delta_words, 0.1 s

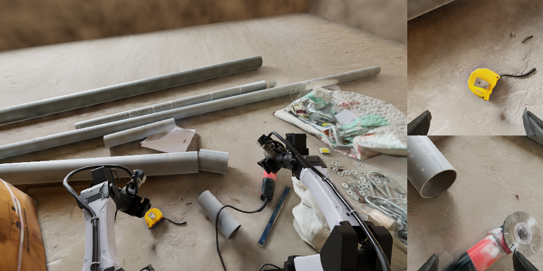R 244 643 479, -29 70 65, 76 -24 60, 71. L -278 678 304, 16 91 37, 93 -2 -36, 92. Camera 861, -3 72 70, 100 4 0

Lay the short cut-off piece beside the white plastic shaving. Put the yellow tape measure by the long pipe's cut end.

R left 24 down 16 away 18 tipaway 5 ccw 11 tipright 1 close 6 L right 2 down 14 tipaway 3 cw 6
